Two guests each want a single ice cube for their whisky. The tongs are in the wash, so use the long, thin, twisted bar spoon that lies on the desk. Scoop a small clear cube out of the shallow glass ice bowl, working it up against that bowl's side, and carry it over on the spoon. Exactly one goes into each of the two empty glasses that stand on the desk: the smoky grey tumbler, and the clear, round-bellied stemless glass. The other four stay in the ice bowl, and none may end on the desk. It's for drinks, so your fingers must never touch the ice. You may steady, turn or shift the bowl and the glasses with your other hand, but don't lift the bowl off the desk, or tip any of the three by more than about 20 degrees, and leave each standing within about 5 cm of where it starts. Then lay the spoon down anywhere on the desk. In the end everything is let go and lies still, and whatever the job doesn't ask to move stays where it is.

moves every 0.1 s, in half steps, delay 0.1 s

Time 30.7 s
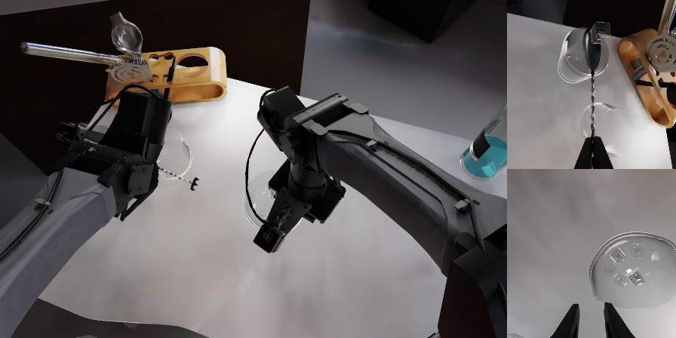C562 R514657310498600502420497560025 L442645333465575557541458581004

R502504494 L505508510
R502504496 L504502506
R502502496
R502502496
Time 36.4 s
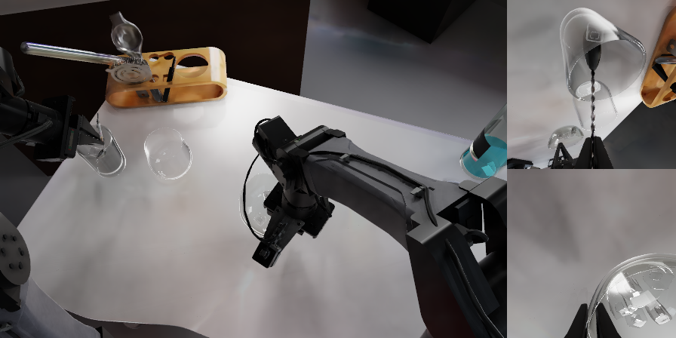C562 R512672309498600502418497557010 L426645341542587525507469595004

R507504491
R507504491
R507502491
R507504491
R503502492498508498500
R501502492498516498500
R495502492498532498500
R489502493498546498500
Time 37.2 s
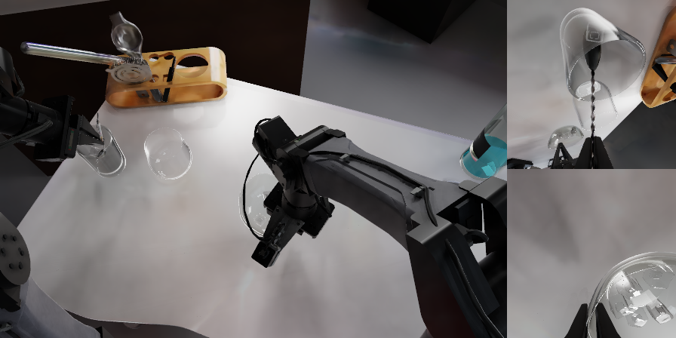C562 R512672309498600502419497559009 L426645341542587525507469595004

R483502493498562498500
R477502494498574498500
R474502498498584498500
R470500502500592498500
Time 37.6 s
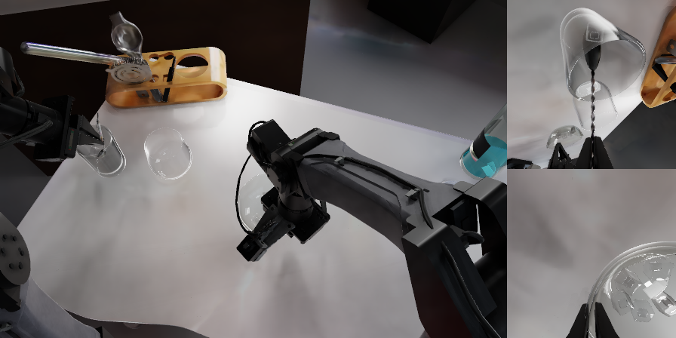C562 R510672308498600501437498577008 L426645341542587525507469595004

R472500504500598498500
R474500504500602498500
R476500502498602498500 L500498498
R478500502498600498500 L502496498
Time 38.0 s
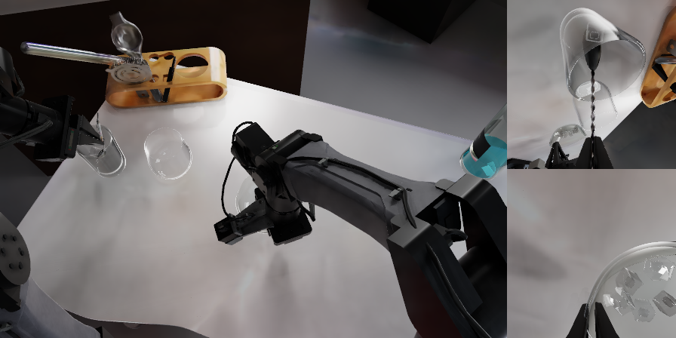C562 R505672308498600502472498596008 L426645341542587525507469595004

R480500502498590498500 L504488494500498502500
R482500499498584498500 L505478492
R488502497498568496500 L509472489498496502500
R492502497498558496500 L513464487
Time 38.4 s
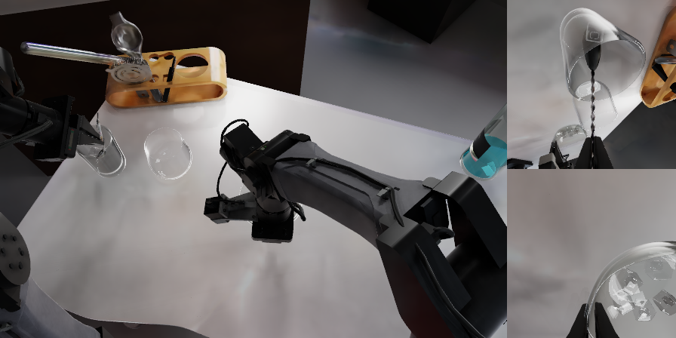C562 R501672308499600503511497599008 L426645341542587525507469595004

R496502498498540496500 L517458483496496504500
R500502498496528496500 L520454476496498506500
R500498500498518498518 L526442472497498508500
R500496500498514498518 L532434469499500508500
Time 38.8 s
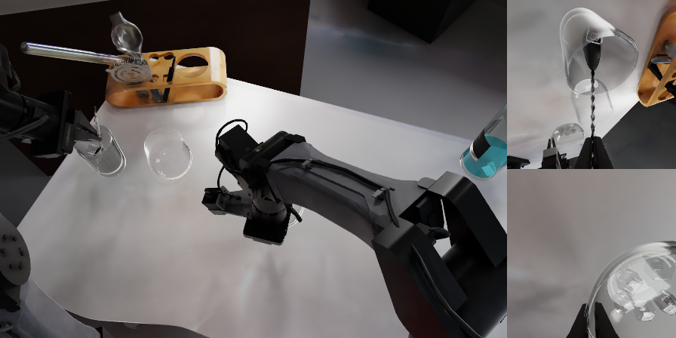C562 R500672307500600503526498596011 L426642341541588525505470595004

R495474508506510505510 L538422469501500510500
R486452519515508513500 L538416469501498510500
R482432524522508518500 L546412468503500510500
R480410526528508524500 L552410470507500509500
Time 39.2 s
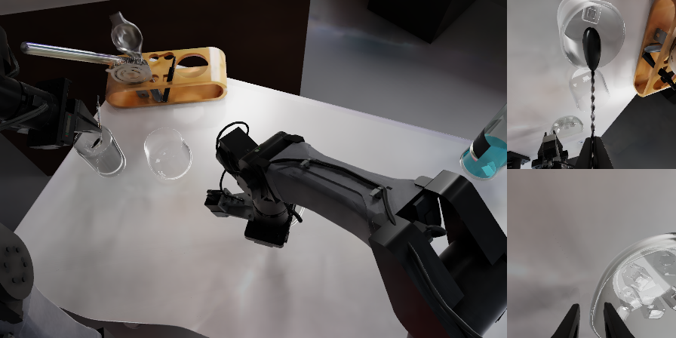C562 R501672306501600501528499596025 L430632340538588527507468595004

R478400528530508526500 L575424460506502500500
R480406526528508524500 L592436452505504492500
R511410541522522520500 L603448458507506487500
R537404561520538520500 L610460467511508485500
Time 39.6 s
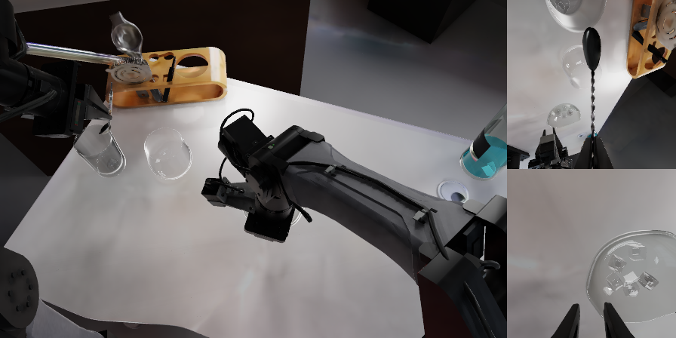C562 R500662307494599510529493595025 L440622338538587531510463592004

R579378584522560524507 L618476466511510481500
R609352602526576528507 L622484468510510479500
R631338586528584530510 L628486468510510475500
R640336567528584528507 L632486469512510475500
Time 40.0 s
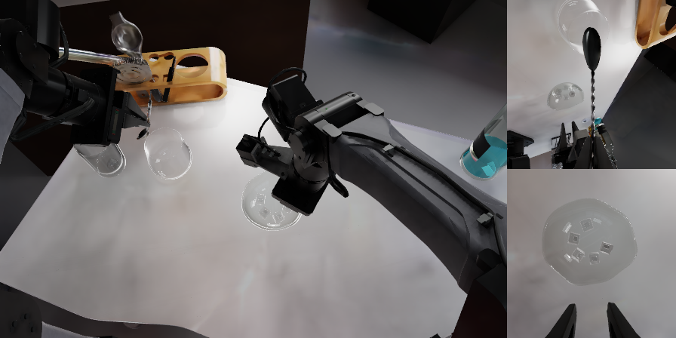C562 R515650318491598517555491583033 L457620332547584528513462592004

R645342536526584526511 L638488471512510473500
R648346518526584524507 L642490470512510471500
R650348492528584524510 L642494472510512471500
R648348472530586522507 L640498473510512471500
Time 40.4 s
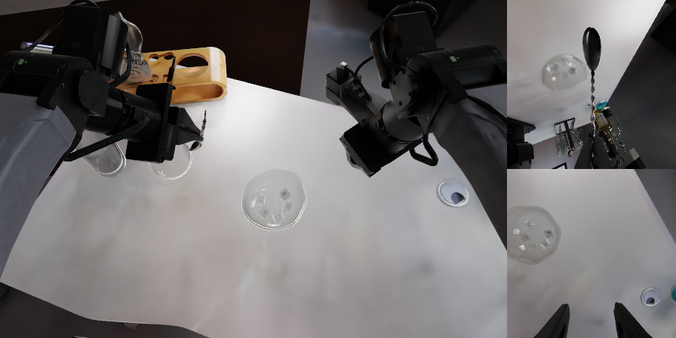C562 R541630324493596528586491551046 L478622326557579524517460590004

R627360456530578520511 L632522475502512476500
R606374451529570516507 L626546476494510480500
R569402458527552512511 L603552480493508487500
R546422470525538508507 L585558485491506491500
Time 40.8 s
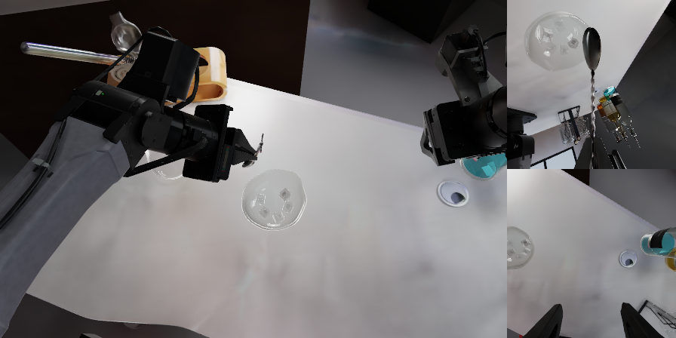C562 R562614317500593537599495513059 L497628320564575517521461590004

R519442486522522504500 L555542492494504495500
R510450499522514502500 L536522493498502494500
R507452507522510500500 L522506496
R507452511524508500500 L516504495
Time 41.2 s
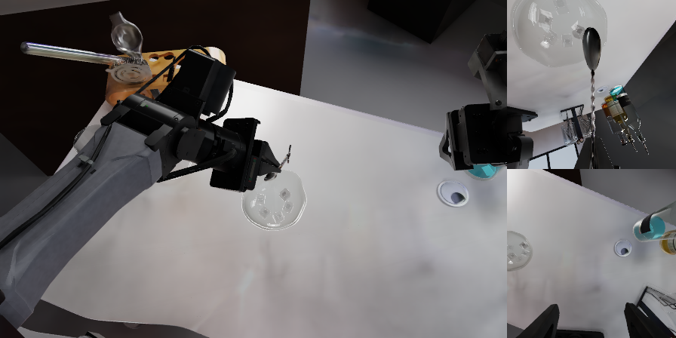C562 R566612313501593536600498503064 L504634319566575512523465591004

R507452511524508500500 L515506493
R507452513524508498500 L513506491
R507456513522508498500 L513506491
R505468514518504499500 L513506491
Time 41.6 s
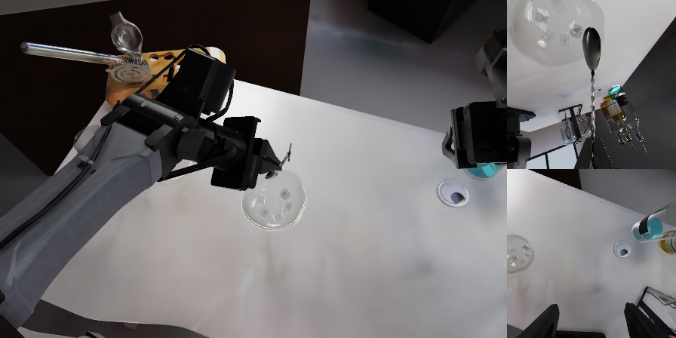C562 R566609312501592540600499501064 L505634319566574513522465591004

R505482514512502499500 L511504491
R505494514506502500500 L508498495
R503498512 L504494498
R501500508 L502492500
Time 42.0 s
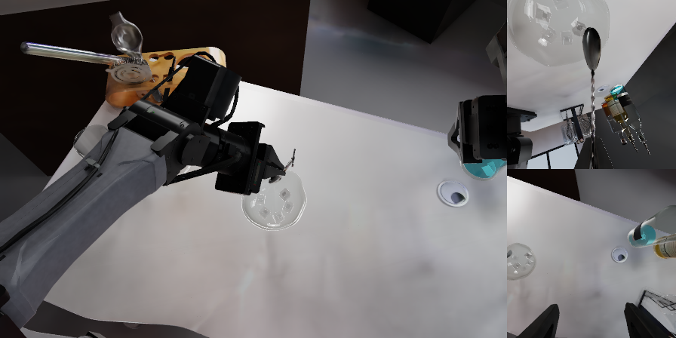C562 R566606313502589545600498499064 L506635318566574512522465591004

R500502504 L500494498
R500502502 L500494498
L500496498
L500496498
